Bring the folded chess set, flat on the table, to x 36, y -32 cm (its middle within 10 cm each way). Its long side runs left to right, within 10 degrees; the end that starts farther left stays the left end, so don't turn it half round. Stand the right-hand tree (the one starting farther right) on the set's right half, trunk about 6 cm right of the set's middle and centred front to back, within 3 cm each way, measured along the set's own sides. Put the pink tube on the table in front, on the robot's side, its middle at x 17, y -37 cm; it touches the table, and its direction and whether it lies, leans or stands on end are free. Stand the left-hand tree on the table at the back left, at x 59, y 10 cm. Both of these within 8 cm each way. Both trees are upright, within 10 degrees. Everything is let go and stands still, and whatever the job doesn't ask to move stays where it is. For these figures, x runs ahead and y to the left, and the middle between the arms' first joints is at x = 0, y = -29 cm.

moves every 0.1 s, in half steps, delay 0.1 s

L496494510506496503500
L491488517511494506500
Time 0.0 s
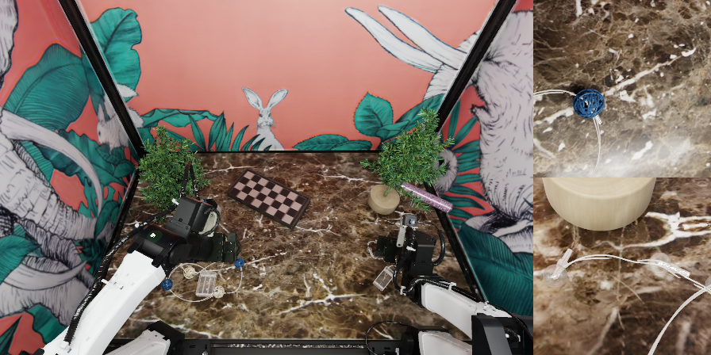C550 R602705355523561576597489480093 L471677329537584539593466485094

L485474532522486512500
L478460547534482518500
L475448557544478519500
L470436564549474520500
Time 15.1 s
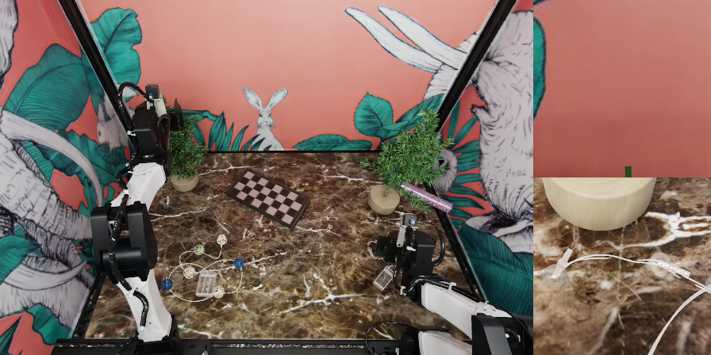C550 R602705355523561576597489480093 L421637432488490599599509513080

L505552505486502498500
L505552505486502498500
L505554505484502497500
L505556505484502497500
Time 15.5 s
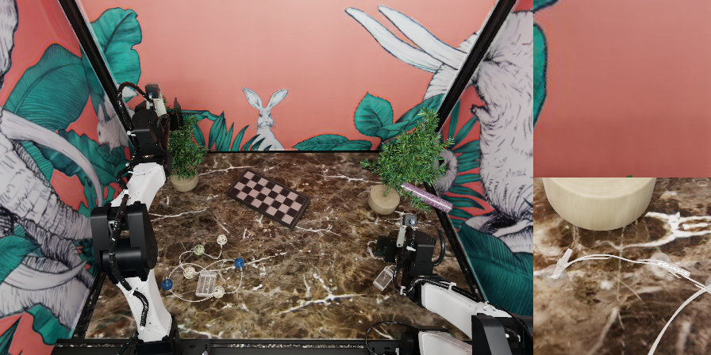C550 R602705355523561576597489480093 L421636432488489599599509513080

L507558505484502497500
L505558505484502497500
L505558505482502497500
L505560505482502497500
L505560505482502497500
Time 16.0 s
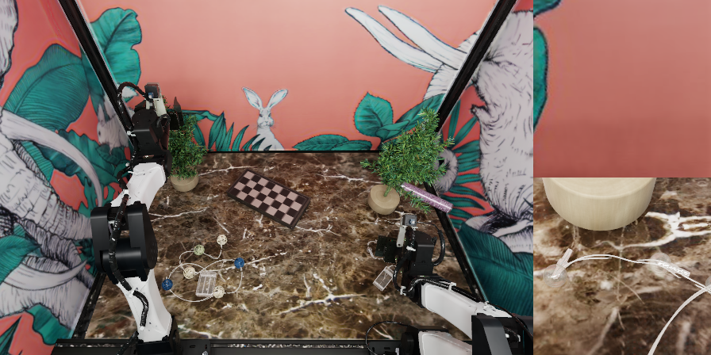C550 R602705355523561576597489480093 L421636432488489599599509513080

L505560505482502497500
L505560505482502497500
L505560505482502497500
L505560505482502497500
L503554505484502499500
L503540505488502500500
L501524504492502499500
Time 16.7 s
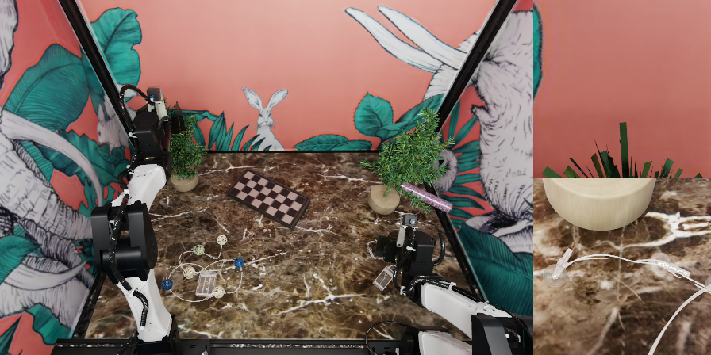C550 R602705355523561576597489480093 L421641431488495599599509512080

L501516504
L501516504
L501512504
L501512504
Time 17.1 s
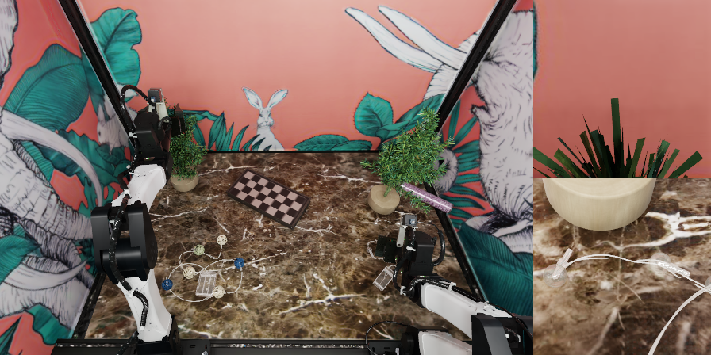C550 R602705355523561576597489480093 L421641431489496599599509512080

L499510504
L499510504
R500478500 L503508482
R500458500 L506506462
R481442507497500506495 L511498433
R462438512494502509495 L512486415
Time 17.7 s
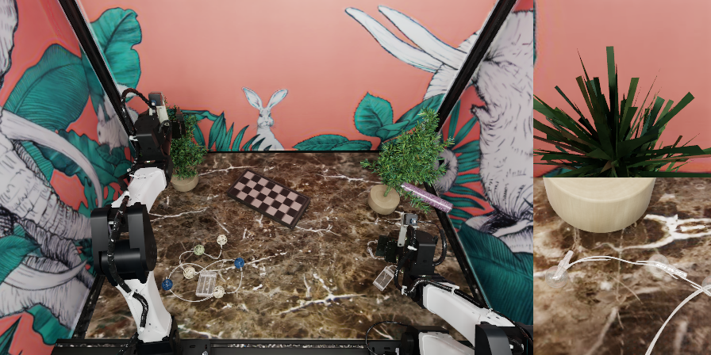C550 R602700356522559577597490479091 L422645427489499599599509511080

R448452508486504514500 L513472409
R437480500481506517500 L513456407510500502500
R434498496479512519500 L513452405512500502500
R428512495477514519500 L511456405510498502500
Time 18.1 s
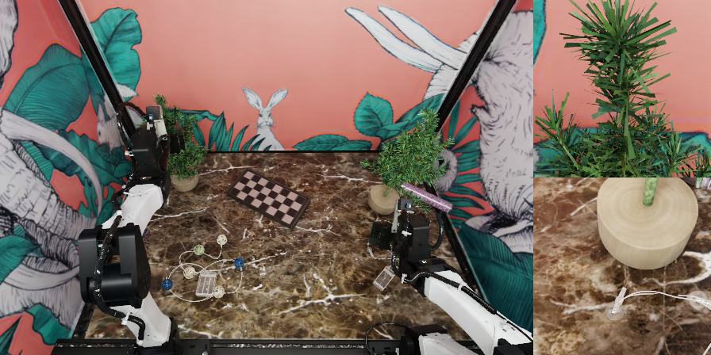C550 R590691359514564576599497484089 L424645412489501599599509511080

R452514494480516513500 L507462430510498502500
R454504497486518512491 L518480448500502500500
R447498500488518512491 L530506462490506498500
R430496505488514514500 L542530462480510499500
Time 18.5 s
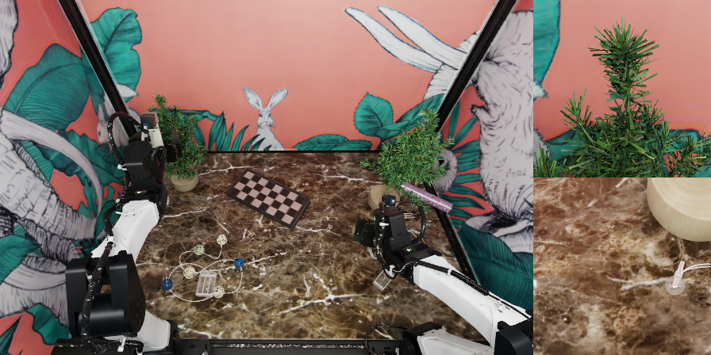C550 R578693359511571569598503482080 L426641403490499599599509510080

R449496504490514513500 L535528469482508499500
R453494505490516513500 L536530475478510499500
R447494504488516512500 L539536484476512496500
R430492509488514512500 L547546485472514496500
